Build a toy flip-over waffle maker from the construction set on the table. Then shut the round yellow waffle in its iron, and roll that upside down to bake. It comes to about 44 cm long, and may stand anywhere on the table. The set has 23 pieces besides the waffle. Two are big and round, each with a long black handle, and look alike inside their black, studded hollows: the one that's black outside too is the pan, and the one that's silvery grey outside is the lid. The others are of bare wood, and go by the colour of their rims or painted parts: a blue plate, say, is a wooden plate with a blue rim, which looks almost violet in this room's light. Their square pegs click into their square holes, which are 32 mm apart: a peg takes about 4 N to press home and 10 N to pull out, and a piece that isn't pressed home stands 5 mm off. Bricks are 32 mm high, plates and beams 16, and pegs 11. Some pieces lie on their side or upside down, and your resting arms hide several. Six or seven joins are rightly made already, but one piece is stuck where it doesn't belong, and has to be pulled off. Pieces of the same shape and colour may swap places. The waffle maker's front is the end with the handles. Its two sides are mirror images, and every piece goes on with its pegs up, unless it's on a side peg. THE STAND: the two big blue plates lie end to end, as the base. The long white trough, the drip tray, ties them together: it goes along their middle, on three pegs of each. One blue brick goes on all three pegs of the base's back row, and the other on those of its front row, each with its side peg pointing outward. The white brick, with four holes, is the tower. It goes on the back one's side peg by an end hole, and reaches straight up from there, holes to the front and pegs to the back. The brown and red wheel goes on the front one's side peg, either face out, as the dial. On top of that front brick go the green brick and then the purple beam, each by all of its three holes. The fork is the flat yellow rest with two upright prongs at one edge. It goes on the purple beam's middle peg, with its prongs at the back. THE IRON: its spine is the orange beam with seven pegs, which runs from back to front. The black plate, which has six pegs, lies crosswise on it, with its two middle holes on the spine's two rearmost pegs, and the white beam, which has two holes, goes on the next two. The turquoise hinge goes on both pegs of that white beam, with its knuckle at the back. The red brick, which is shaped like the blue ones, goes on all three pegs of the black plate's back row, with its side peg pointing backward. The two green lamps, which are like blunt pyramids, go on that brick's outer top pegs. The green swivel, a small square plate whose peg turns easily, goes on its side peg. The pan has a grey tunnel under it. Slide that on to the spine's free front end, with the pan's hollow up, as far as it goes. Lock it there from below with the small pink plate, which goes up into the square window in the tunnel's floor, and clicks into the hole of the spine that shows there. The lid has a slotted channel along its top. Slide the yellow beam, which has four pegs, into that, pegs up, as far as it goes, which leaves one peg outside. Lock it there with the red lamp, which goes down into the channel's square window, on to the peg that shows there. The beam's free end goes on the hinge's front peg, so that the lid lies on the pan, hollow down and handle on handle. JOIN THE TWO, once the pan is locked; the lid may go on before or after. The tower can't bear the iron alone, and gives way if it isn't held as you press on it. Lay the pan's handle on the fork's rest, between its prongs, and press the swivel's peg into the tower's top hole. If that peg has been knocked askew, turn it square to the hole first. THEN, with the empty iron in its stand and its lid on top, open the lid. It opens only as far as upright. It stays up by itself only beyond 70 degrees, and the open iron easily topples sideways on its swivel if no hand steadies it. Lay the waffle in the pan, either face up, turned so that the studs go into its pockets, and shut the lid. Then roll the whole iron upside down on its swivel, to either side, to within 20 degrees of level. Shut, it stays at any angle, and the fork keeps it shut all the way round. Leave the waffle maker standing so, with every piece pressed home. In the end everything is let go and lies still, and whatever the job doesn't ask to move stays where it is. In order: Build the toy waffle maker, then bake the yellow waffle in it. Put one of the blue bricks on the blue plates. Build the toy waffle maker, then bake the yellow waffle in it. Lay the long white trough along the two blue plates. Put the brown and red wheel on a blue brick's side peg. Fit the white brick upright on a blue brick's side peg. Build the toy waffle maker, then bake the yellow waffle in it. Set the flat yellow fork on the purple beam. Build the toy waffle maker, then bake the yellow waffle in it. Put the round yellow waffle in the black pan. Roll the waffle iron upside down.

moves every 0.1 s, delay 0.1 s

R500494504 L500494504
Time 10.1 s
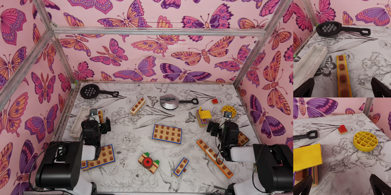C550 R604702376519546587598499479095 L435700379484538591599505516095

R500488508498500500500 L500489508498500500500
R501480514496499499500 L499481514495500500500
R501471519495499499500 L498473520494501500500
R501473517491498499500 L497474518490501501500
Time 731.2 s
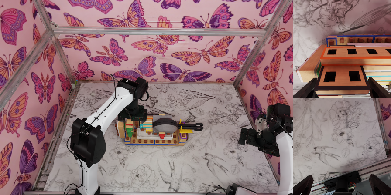C550 R614670326507598516593500462093 L486681361499600502600501498083

L500500500500500500495
L501500500500500500495
L500500500500500500495
L500500500500500500495
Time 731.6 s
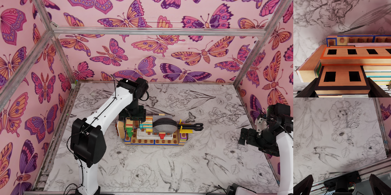C550 R614670326507598516593500462093 L486681361499600502600501498076

L500500500500500500495
L500500500500500500495
L500500500500500500495
L500500500500500500495
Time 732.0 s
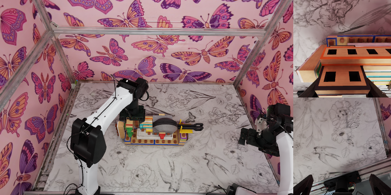C550 R614670326507598516593500462093 L486681361499600502600501498070

L500500500500500500495
L500500500500500500495
L500500500500500500495
L501500500500500500495
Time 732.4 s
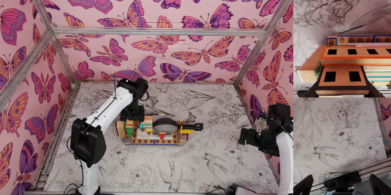C550 R614670326507598516593500462093 L486681361499600502600501498064

L501500500500500500495
L501500500500500500495
L500500500500500500508
hold
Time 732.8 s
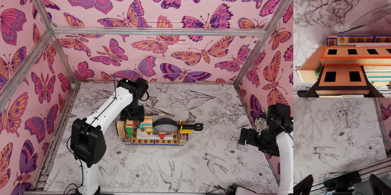C550 R614670326507598516593500462093 L486681361499600502600501498063

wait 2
L500500500503500500500
L500500499506500500500
L500499498512500500500
L499499497517499500500
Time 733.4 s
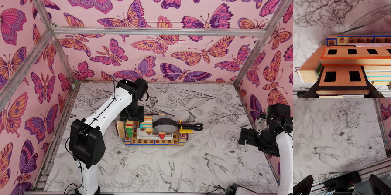C550 R614670326507598516593500462093 L486681361500600504600500498063

L500499497522499500500
L500499496526499500500
L500499496528499500500
L500499496528499500500
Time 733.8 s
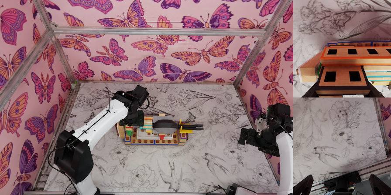C550 R614670326507598516593500462093 L486681359500596527600500498063

L500500498529499500500
L500501499529499500500
L501501500530498500500
L501502500530498500500
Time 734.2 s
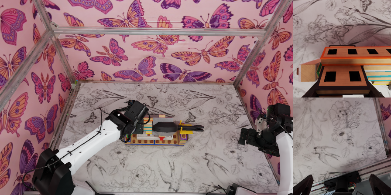C550 R614670326507598516593500462093 L485682356501584554600500497063

L501502500530498500500
L500503500530498500500
L500503500530498500500
L500504500530498500500
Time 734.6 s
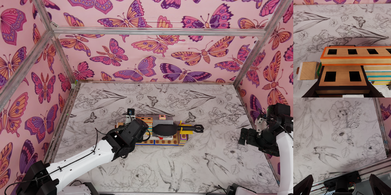C550 R614670326507598516593500462093 L485683355502564577600501497063

L500504500529498500500
L500504500528498500500
L500503499525499500500
L500502499522499500500
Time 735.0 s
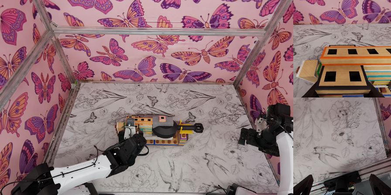C550 R614670326507598516593500462093 L485684354502539592600501498063

L500501500518499500500
L500501499515499500500
L500499499510500500500
L500498498506500500500
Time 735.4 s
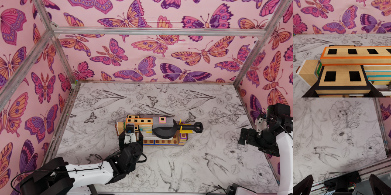C550 R614670326507598516593500462093 L485685355501524597600501499063

L500498498504500500500
L500498498503500500500
L500498498503500500500
L500498499503500500500
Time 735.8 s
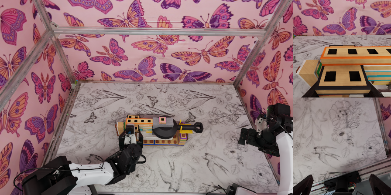C550 R614670326507598516593500462093 L485685355501522597600501499063

L500498499503500500500
L500498499503500500500
L500498499503500500531
L500498499503500500531
L499500499502499500518
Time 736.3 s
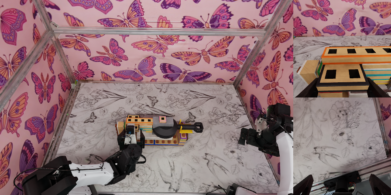C550 R614670326507598516593500462093 L486684355502521598600501498084

L498503499
L498504499
L498504499
L498502488
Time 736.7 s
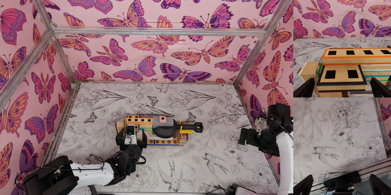C550 R614670326507598516593500462093 L486683354502519598600501498093

L498501477
L497498465
L493497460499497499500
L489502473498495500500
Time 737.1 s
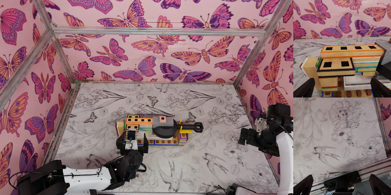C550 R614670326507598516593500462093 L488681347506517598600500494093

L486508487497494502500
L486511498497494503500
L490508500498495502500
L493505500499497501500
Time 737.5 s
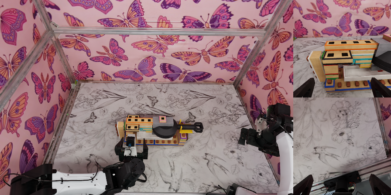C550 R614670326507598516593500462093 L487681341505518598600501495093

L494504500499497500500
L495504501
L495504501
L495504501
L495504500
L495504500
L495504500
L495504501
L495504501
L496503500
L496503500
L496503501
L495503501
